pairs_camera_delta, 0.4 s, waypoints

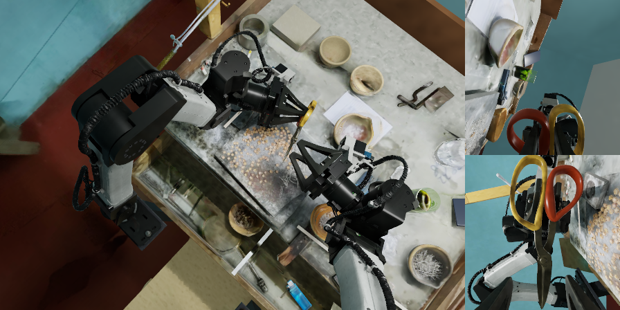R 135 -6 601, -66 -70 26, -8 41 91, 55. L 155 -89 651, 95 31 1, 17 -48 -86, 15. Camera 740, 2 -22 -97

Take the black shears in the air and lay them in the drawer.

R: position x=-5 y=-23 z=-5 rotation rx=+0.9 ry=-0.8 rz=-1.0 grip=+1 | L: position x=-1 y=-1 z=-18 rotation rx=+3.5 ry=+3.7 rz=+0.5 grip=-15
